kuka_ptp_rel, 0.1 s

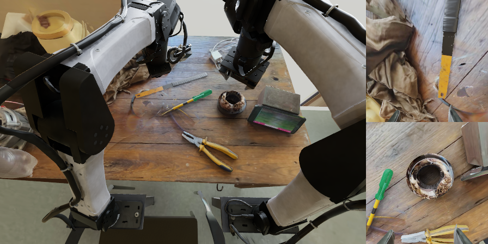R joints 16 110 106 -82 9 51, 369 -146 182, 12 -12 -98, -57 -82 3, 57. L joints -20 123 111 -65 -15 49, 458 112 127, 30 17 -94, -87 -36 -34, 45. Camera 65 7 580, 39 1 -92, 2 -100 0

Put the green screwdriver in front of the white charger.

R: PTP_REL {A1 0.65, A2 2.97, A3 2.51, A4 -0.61, A5 -0.72, A6 3.31}
R: GRIP(49.8)
L: PTP_REL {A1 1.54, A2 -2.11, A3 -2.79, A4 0.91, A5 0.41, A6 1.62}
L: GRIP(46.4)
